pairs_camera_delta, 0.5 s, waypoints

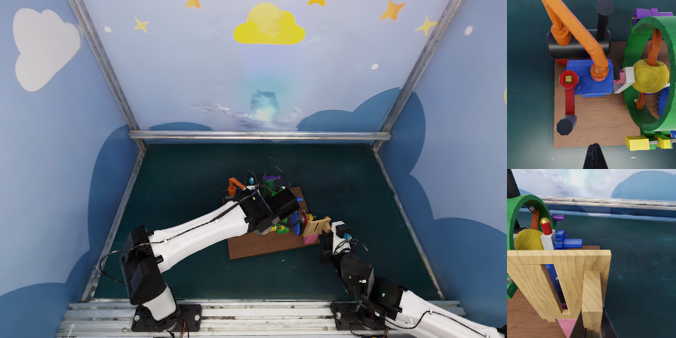R 234 208 797, -21 -58 79, 98 -15 15, 10. L -3 142 764, -11 9 99, 98 -12 12, 0. Camera 879, 2 -64 -77

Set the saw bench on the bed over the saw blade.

R: position x=-2 y=+8 z=+10 rotation rx=-1.2 ry=+1.7 rz=+1.6 grip=-10 | L: rotation rx=+0.0 ry=+0.1 rz=+0.0
